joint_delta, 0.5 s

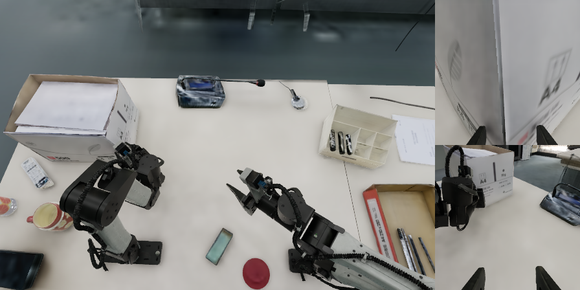R joints 55 59 29 15 2 0, 210 -17 220, 57 77 -27, 80 -60 0, 46. L joints -15 110 19 76 -67 -15, 331 380 95, 60 79 -10, 80 -61 1, 45. Camera 58 26 835, 38 2 -92, 5 -100 0

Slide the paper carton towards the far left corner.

R500500500500500500499 L545519539454488491498
